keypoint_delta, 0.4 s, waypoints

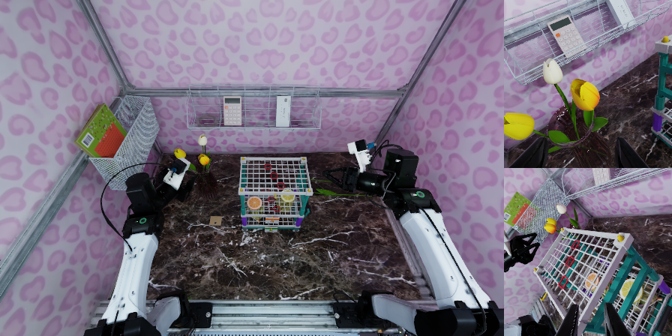R 228 532 410, -80 30 52, 57 65 50, 21. L -217 567 449, 43 20 88, 82 33 -47, 56. Camera 886, -1 77 63, 100 1 0

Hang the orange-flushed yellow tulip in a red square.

R508583512504456520489485500 L500500500496499502504502498
